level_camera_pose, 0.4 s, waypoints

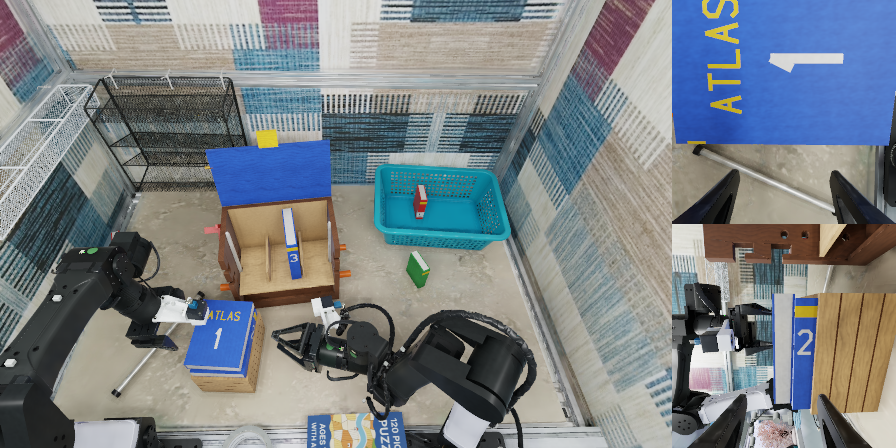R -112 745 298, -97 7 24, 7 100 -1, 53. L -322 735 318, 31 95 -2, -7 0 -100, 68. Camera 876, 0 78 63, 100 0 0
R472686325403507524507600499053 L419684330531595498493500400068

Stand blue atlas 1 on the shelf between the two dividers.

R472686325403507524507600499054 L426685330531595500496502400069
